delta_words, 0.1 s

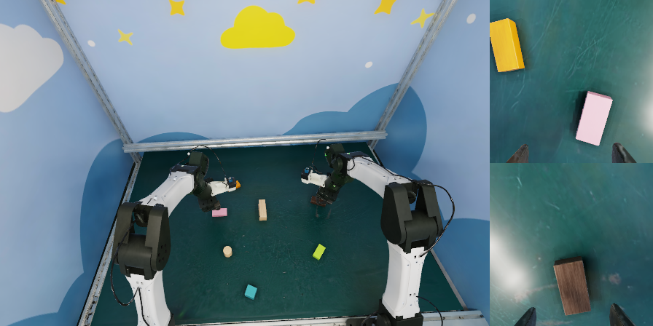R 279 780 492, -16 98 11, 51 -1 86, 61. L -134 756 467, 28 94 22, 30 13 -94, 61. Camera 832, -2 76 65, 100 3 0

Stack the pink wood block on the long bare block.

R left 2 down 1 away 2 ccw 7 tipleft 3 open 1 L right 6 down 9 near 18 tipnear 7 cw 9 tipleft 2 close 1
